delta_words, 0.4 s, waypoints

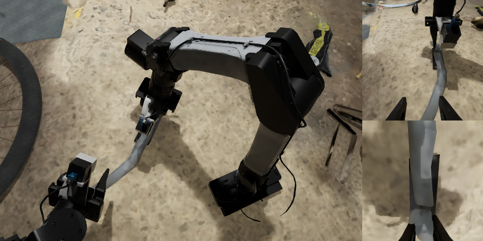R 35 674 296, -8 98 -19, -93 0 36, 23. L -89 596 119, 29 44 85, 95 1 -32, 44. Camera 715, 15 91 38, 99 -16 0

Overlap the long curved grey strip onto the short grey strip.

R right 1 near 2 tipnear 1 close 5 L down 1 tipaway 0 open 1
